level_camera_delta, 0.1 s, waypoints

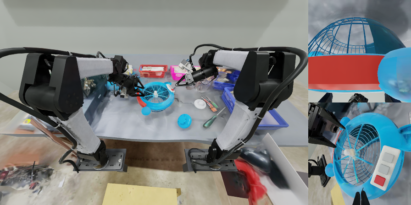R 138 396 439, -84 54 1, 46 70 55, 0. L -66 438 425, 71 70 8, -11 -1 99, 60. Camera 564, 1 79 61, 100 -1 0

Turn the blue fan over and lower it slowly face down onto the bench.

R500500500499499500500 L480523495495497506499
